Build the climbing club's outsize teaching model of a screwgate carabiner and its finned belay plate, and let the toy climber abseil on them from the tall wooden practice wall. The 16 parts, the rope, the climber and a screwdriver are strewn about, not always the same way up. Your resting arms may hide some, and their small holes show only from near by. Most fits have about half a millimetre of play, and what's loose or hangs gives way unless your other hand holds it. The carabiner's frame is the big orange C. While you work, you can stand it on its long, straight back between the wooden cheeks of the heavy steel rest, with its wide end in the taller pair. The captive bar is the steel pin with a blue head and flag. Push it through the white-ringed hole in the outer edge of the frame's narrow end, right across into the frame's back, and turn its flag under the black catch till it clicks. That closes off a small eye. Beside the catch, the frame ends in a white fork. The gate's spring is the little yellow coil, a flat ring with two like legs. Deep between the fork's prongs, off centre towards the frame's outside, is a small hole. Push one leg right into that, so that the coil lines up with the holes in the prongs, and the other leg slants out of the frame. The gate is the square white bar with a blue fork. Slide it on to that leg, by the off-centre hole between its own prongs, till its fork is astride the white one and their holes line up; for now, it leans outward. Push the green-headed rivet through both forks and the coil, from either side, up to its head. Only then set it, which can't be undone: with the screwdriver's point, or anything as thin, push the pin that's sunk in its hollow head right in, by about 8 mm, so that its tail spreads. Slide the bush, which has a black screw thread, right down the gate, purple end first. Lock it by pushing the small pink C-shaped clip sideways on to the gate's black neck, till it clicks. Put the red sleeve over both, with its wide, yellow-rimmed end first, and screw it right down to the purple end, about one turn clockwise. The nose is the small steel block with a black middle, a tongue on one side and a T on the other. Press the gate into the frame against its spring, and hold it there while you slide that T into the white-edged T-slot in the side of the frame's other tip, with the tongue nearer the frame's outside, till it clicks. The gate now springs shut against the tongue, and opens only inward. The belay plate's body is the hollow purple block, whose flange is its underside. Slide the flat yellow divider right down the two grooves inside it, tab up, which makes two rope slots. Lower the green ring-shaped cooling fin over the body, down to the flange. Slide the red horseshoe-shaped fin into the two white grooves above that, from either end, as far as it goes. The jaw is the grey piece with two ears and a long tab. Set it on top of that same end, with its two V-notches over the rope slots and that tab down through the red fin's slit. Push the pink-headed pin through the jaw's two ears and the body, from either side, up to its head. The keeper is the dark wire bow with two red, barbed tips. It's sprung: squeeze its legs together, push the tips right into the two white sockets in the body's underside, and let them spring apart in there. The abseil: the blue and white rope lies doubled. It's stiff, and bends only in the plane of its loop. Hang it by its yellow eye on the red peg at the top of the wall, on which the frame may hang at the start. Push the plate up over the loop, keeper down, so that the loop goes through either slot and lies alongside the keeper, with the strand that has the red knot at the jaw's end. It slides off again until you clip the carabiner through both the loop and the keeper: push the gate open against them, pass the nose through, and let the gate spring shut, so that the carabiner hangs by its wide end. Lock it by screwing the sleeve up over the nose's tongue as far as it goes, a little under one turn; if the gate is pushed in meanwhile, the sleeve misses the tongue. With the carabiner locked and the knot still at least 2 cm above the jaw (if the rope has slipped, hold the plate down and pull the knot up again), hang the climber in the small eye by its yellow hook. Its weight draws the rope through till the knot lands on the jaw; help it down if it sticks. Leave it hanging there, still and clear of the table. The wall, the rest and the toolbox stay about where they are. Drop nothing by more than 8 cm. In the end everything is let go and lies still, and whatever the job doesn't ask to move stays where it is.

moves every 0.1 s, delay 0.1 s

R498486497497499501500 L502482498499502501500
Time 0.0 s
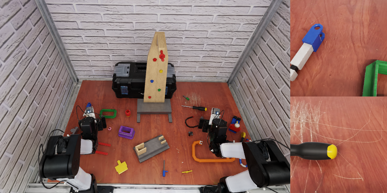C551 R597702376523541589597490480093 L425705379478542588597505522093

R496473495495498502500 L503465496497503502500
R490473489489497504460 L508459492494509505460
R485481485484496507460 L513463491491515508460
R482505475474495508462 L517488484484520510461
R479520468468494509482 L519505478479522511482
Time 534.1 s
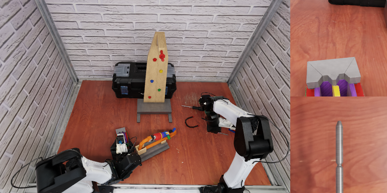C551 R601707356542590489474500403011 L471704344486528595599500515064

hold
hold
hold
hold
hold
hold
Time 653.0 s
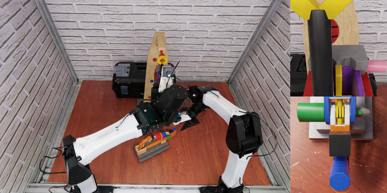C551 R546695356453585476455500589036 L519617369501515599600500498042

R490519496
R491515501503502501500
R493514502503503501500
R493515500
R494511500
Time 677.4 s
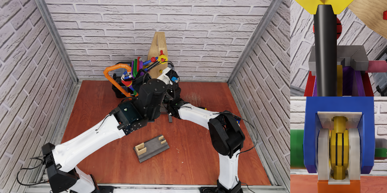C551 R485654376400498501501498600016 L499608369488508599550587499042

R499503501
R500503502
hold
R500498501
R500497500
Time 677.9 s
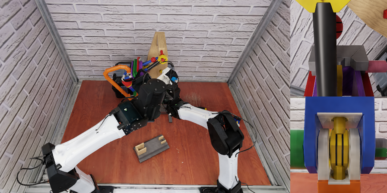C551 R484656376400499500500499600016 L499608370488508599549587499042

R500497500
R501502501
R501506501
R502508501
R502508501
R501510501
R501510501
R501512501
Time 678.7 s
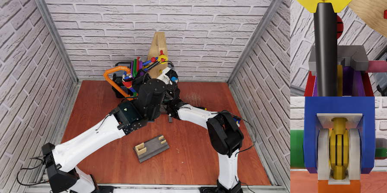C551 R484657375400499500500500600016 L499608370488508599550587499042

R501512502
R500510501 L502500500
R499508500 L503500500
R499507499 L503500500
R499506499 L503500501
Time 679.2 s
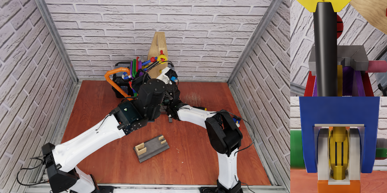C551 R485659376400499500500499600016 L498608369487508599549587500042

R499506499 L503500501
R499507499 L503500500
R499506500 L503500501
R499505500 L502500500
hold
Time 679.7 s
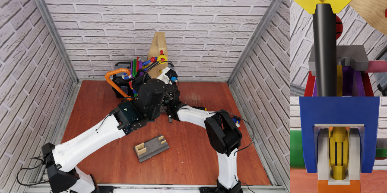C551 R485660376400499500500499600016 L499608370487508599550587499042

hold
hold
hold
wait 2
R502503499 L502501500500500498490
R504507499 L505503499500501495490
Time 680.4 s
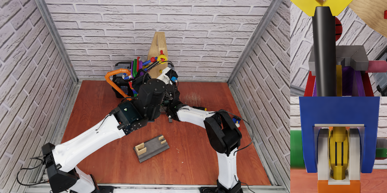C551 R485661376400499501501499600016 L499608370488508599550587499042

R506512499 L506504499500501493490
R506514499 L506506500500500490490
R508515500500500502490 L507508500500500489490
R509517500 L508509500499500488490
R510517500 L511511500499501487490
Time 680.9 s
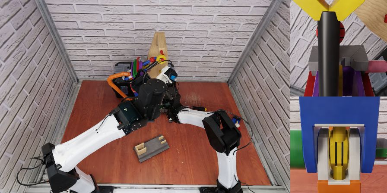C551 R487666376400498502502499600016 L499608370488508599557582500042

R511515499 L512513500499501487490
R513515499 L512512500499500486490
R515516498 L512513500499500486490
R516517498 L512514501498500485490
R517517498 L512514501498500485490
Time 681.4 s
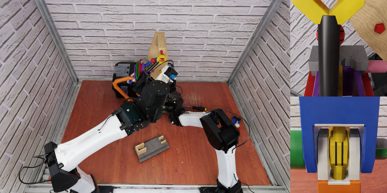C551 R492673376400497503503499600016 L502610369491510599570572499042

R518515497 L512513500498500484490
R519514497500497499490 L513512500499500484490
R520513496500497499490 L513511500499500483490
R521513496500497499490 L514510500499500483490
R522513496501497499490 L515510500499500483490
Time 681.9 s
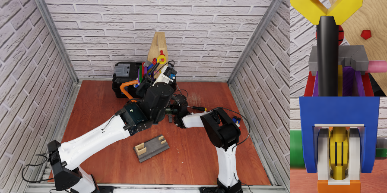C551 R499679377400498503503500600016 L505613369493512599582557499042

R523513496502497498490 L515509500499499482490
R523512496502497498490 L515508500499500482490
R523511495502497498490 L515506500499500482490
R523509494501497499490 L514504500499500482490
R523507494502497499490 L514502500499500482490
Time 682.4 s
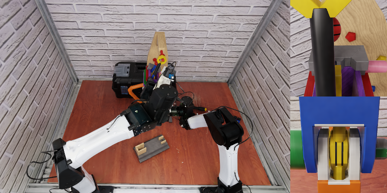C551 R509684377400500503503501600016 L510616370496513599592539498042

R522504494502497499490 L514503500499500483490
R522503495502497499490 L513505499499500484490
R521502494501497498490 L512507499499499485490
R521501494500497498490 L511507500499499486490
R515499493499497498490 L508506501499499489490
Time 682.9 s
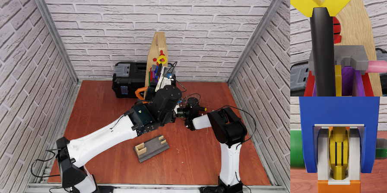C551 R518687377400501504504498600016 L514617369500514599598520497042

R513499493498497498490 L508506501499499490490
R511499492498496499490 L507506501500498491490
R510499492498497499490 L507506501500498493490
R510499493497497499490 L507508501500498494490
R509499493498497499490 L506511501499499494490
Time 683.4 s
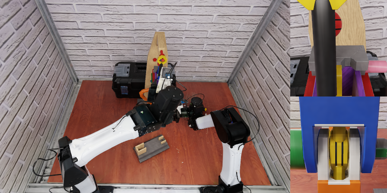C551 R522688377400502504503497600016 L516618369502515599600509497042

R508499493497497499490 L506513501499499494490
R508499493497497499490 L507515501499499495490
R508500493497497499490 L507514501499499496490
R507500493497497499490 L507513500499499496490
R506499493496498499490 L506511500499499497490
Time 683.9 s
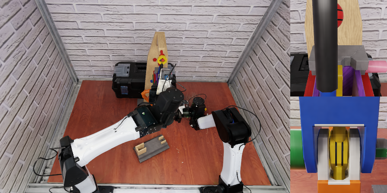C551 R525688377400502503503496600016 L517620369502514599600502497042

R504499492496498499490 L505511500
R503499492496498499490 L504510501
R502499493496497499490 L504510501
R501499494496497499490 L504510501
R501499494496497499490 L503510501
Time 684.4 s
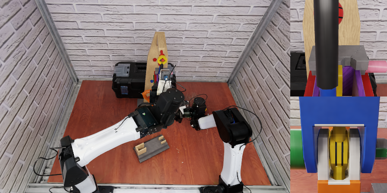C551 R526688377400502503503496600016 L518621369503514599600499497042

R501499495497498499490 L502508500
R501499496 L501504499
R501499497
hold
hold
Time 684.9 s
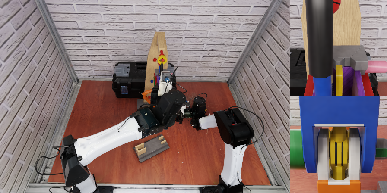C551 R526688375400503501501500600016 L519623370501515599600500499042

hold
hold
L500500500500500501525
L500500500500500501525
L500500500500500501523
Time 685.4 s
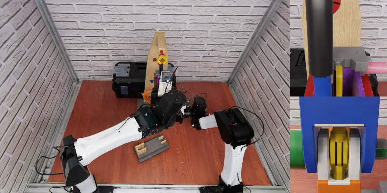C551 R526688375400503501501500600016 L519623369501515599600499499054

R499498501
R499498501
R500498501
hold
hold
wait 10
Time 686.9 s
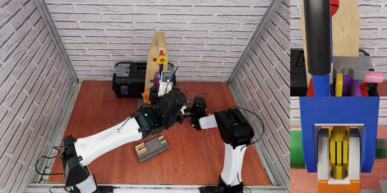C551 R526688375400503501501500600016 L519623369502515599600500498065

hold
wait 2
L500498485
L500496470
L499495467
L496495466501504495474
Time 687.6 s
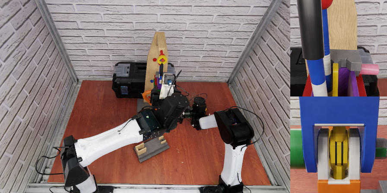C551 R526688375400503501501500600016 L521623365502515599600503497065

L490495469502507491474
L486502475503512488485
L487506481504516485500
L489512488504520483500
L491515492505522483500
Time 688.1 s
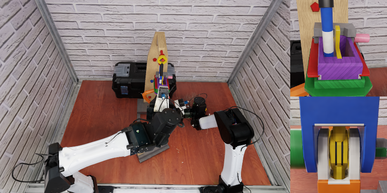C551 R526688375400503501501500600016 L517628354514514598599498486040

L490519497505523483500
L491521498506524482500
L499508497506519485500
L501508496506520484500
L501510497507521483500
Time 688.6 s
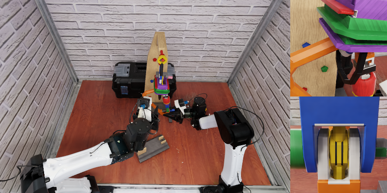C551 R526688375400503501501499600016 L509642355534511593594487467040

L496514498506519485500
L496514501506520484500
L499511501506522481500
L499507500506520482500
L499507502505521482500
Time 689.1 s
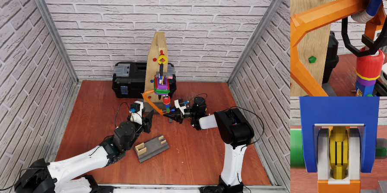C551 R526688375400503501501499600016 L504655359549506587585477453040

L502505504505522483500
L499507506505520484500
L500504502505519486500
L502496498505517487500
L501491497506514488500
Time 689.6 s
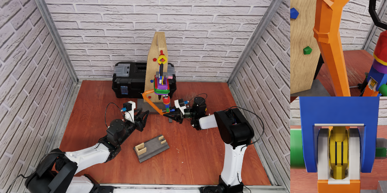C551 R526688375400503501501499600016 L501665365562500578574467441040

L501491496505512490500
L501495495504511492500
L500496495503509493500
L499497496503508494500
L499499496502508495500
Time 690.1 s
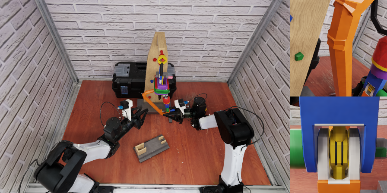C551 R526688375400503501501499600016 L500665368568493573566463435040

L498500497502507495500
L499498495502506496500
L500496493502505496500
L501494492503505496500
L500495492502504497500
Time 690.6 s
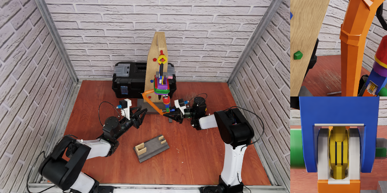C551 R526688375400503501501499600016 L500666369571491570562461432040

L500497493502503497500
L500497493501503497500
L500497495501502498500
L500498497
L499499498
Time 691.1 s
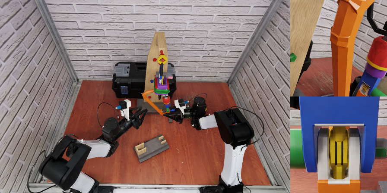C551 R526688375400503501501499600016 L500665368572489568560461430040

hold
hold
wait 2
L507498506
L514496512
L513496512
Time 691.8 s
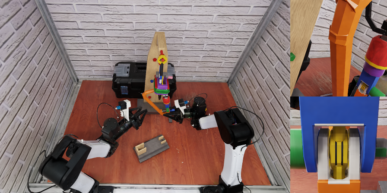C551 R526688375400503501501499600016 L500665368573489568559461430040

L516496514
L515498514
L517499515
L512500512
L510501511499499501500
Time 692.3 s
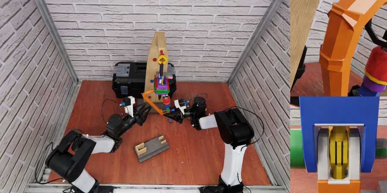C551 R526688375400503501501499600016 L505664372573487567558461429040

L510502510
L511502511
L512501510
L511501510
L511502510
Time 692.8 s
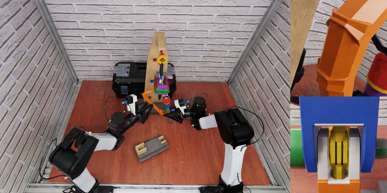C551 R526688375400503501501499600016 L507663374573487567558461428040

L509503509
L507504506
L506504505
L505503505
L505503504
L505503504
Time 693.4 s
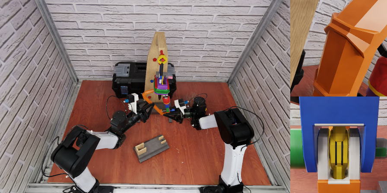C551 R526688375400503501501499600016 L509663375573487567558461429040

L505503503
L503503503
L501502502
hold
hold
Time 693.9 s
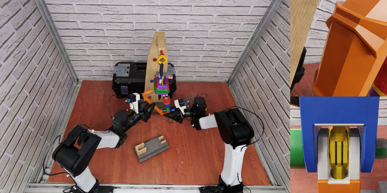C551 R526688375400503501501499600016 L510664376573489568559460430040

L500499500501500500492
L500499500501501500492
L500498500501501500484
L500498500501500500484
L499498500501500499484
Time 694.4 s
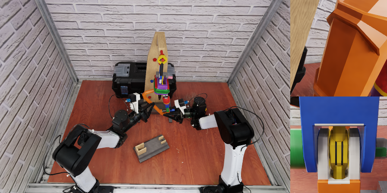C551 R526688375400503501501499600016 L510664376573489568559461430024

L499499500501500499487
L499499500501500499489
L500499499501500499493
L500498499500500500493
L499499499500500500493
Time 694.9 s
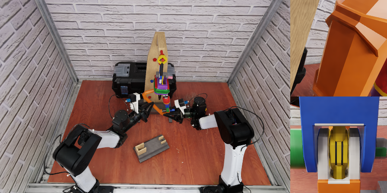C551 R526688375400503501501499600016 L510664376573488568559461430016

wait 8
R499500500500500500520
R499500500500500500520
R500501500499500500518
R500511499495500499500 L500498499
R500520498491501498500 L500498499
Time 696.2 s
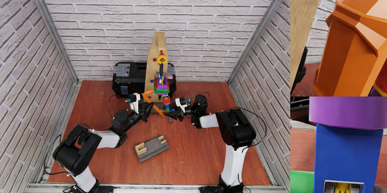C551 R526683376400501501500491600036 L510664376573489568560461430016

R500520498491501498500 L500498499
R501520499491501498500 L500498499
R501519499492501498500
R500515499494501499500 L500498500
R500508500497501499500 L500498500
